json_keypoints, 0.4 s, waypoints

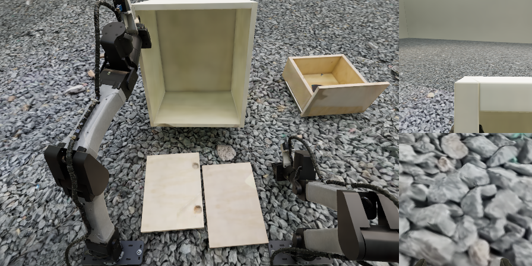R 316 -311 10, 70 5 -71, 9 -100 1, 57. L 586 209 474, 99 0 14, 0 -100 1, 13. Camera -84 7 828, 57 1 -82, 0 -100 -2
{"right": {"points": [231.8, -317.5, 95.7, 312.4, -273.0, 9.8, 319.4, -349.3, 10.9]}, "left": {"points": [467.5, 209.4, 457.2, 586.4, 193.0, 473.9, 586.4, 225.8, 473.6]}}

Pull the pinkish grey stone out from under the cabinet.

{"right": {"points": [244.9, -317.0, 93.9, 337.5, -267.3, 24.6, 346.4, -343.0, 24.1]}, "left": {"points": [468.7, 208.4, 454.2, 587.3, 197.4, 471.5, 587.5, 217.4, 471.4]}}
